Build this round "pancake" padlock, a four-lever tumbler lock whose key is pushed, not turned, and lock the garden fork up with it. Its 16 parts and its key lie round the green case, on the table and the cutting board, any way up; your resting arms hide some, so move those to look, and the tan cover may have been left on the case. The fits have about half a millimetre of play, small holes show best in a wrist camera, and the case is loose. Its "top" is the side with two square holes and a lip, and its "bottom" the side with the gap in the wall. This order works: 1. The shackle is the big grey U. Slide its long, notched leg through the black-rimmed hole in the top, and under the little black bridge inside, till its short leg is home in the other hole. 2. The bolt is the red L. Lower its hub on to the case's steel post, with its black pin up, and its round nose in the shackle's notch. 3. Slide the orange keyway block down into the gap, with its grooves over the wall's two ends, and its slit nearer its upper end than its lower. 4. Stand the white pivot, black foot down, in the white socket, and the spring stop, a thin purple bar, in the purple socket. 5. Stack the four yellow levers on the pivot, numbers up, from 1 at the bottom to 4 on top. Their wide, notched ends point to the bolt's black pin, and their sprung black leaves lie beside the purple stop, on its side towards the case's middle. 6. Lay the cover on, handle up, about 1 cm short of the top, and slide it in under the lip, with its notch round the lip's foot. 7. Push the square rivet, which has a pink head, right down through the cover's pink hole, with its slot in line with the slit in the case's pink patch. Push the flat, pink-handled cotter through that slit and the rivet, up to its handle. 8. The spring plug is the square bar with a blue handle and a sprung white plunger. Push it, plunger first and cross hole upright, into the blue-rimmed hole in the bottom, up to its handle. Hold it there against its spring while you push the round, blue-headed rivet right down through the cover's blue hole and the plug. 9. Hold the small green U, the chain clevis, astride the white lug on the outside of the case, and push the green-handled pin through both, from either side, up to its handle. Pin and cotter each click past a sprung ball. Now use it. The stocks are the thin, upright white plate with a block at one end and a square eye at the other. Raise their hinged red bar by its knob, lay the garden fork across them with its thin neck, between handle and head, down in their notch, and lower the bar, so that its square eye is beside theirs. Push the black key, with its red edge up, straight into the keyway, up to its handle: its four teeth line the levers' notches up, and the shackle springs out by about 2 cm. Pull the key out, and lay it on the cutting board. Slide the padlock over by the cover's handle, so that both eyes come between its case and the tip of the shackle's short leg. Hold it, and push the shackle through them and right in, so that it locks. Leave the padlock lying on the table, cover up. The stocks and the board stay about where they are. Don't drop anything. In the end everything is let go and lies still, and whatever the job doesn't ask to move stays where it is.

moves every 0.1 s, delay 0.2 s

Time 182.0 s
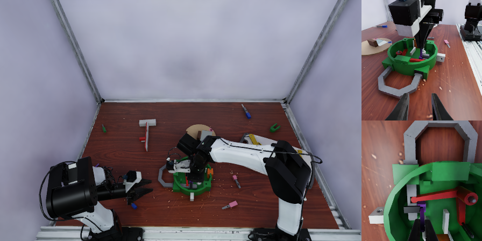C550 R504702343478597507507494600004 L467698330594524523524501403032

R500506500
R500505500
R500504500
R500504500
R500504500
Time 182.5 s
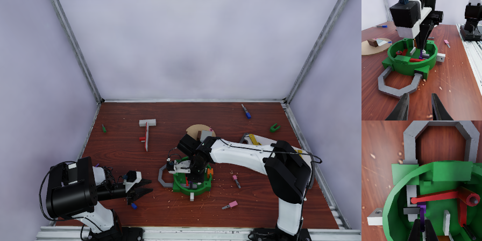C550 R505703343478597507507494600004 L467698330594524523524501403032

R500504500
R500504500
R500503500
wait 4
R501502501
R501505501
R501506501
R501507500500501499497
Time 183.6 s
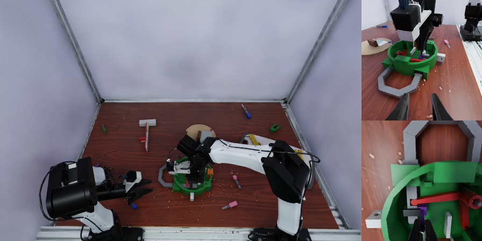C550 R505705343478597507507495600004 L467698330594524523524501403032

R500508499
R500506499
R500504499
R501502500
R501502500
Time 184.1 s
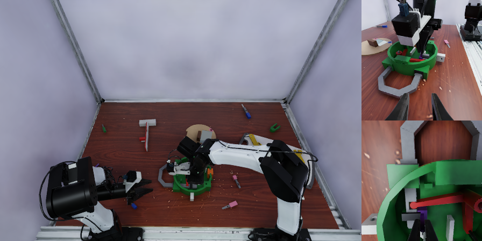C550 R505707343478597507508495600004 L467698330594524523524501403032

R501502500
R501502500
R501502500
R501502500
R501502500
R501502500
R501502500
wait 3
R500502500500499499520
R501502500500499499520
R500501499499499499514
R498495499
R497491500
R497491500
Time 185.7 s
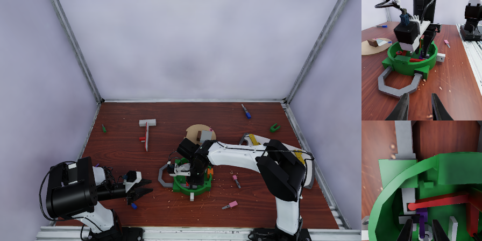C550 R506709343482598507508495600023 L467698330594524523524501403032

R496491501
R495491501
R498485502
R502480503501500502500
R506469502
R509459501
